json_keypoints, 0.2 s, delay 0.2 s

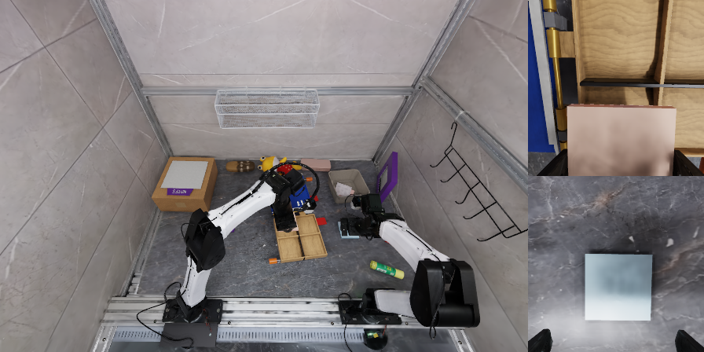R 287 -308 75, 37 0 -93, 1 -100 1, 92. L 273 -21 167, 3 -20 -98, -99 -15 0, 76. Camera -122 54 892, 65 1 -76, 1 -100 0
{"right": {"points": [242.2, -307.3, 186.7, 286.8, -251.4, 75.2, 287.6, -363.7, 75.7]}, "left": {"points": [268.7, 3.2, 284.2, 225.5, -27.8, 166.5, 320.0, -13.5, 166.9]}}

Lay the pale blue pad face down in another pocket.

{"right": {"points": [259.2, -312.1, 146.1, 304.2, -256.3, 34.5, 303.9, -369.3, 35.1]}, "left": {"points": [267.3, 7.4, 255.0, 245.9, -24.8, 138.2, 299.5, -16.7, 138.7]}}
